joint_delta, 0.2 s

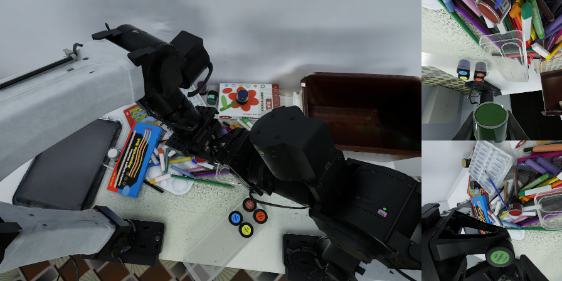R joints 53 55 40 -28 -3 85, 172 7 179, 39 63 -67, -33 -59 -74, 59. L joints -29 89 68 -70 35 -89, 181 28 150, -30 -49 -82, 87 -50 -2, 33. Camera 50 2 557, 36 8 -93, 8 -100 -5

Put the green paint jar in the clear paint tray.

R502501497503498501501 L500500500500500500494
